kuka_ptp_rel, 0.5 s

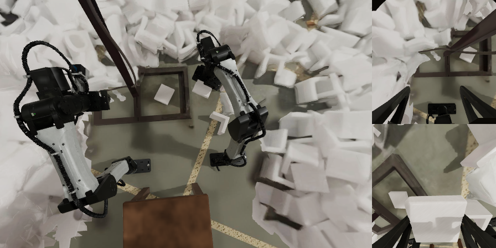R joints 17 114 111 -84 0 46, 372 -146 163, 7 1 -100, -48 -87 -4, 80. L joints 12 78 98 -83 5 12, 279 303 296, 46 0 -89, -2 -100 -2, 94. Camera 55 2 876, 17 -5 -98, -8 -100 4

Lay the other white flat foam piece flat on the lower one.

R: PTP_REL {A1 14.38, A2 15.17, A3 22.03, A4 0.35, A5 0.43, A6 12.48}
R: GRIP(75.7)
